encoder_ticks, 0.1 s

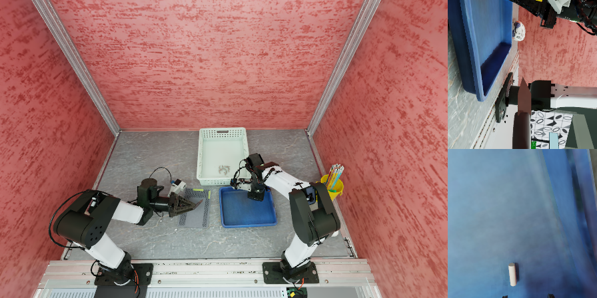R joints 20 97 61 -44 0 -56, 305 -197 39, 15 5 -99, 96 -25 14, 24. L joints -18 96 22 48 73 -66, 218 65 103, -5 -99 -13, 2 -14 99, 9. Camera -133 -58 888, 64 -1 -77, -1 -100 0
2272,3151,2737,1542,2051,1407,24,1847,3135,2294,2589,2879,1300,9

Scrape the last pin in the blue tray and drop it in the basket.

2273,3153,2735,1534,2048,1391,24,1847,3135,2294,2589,2879,1300,0
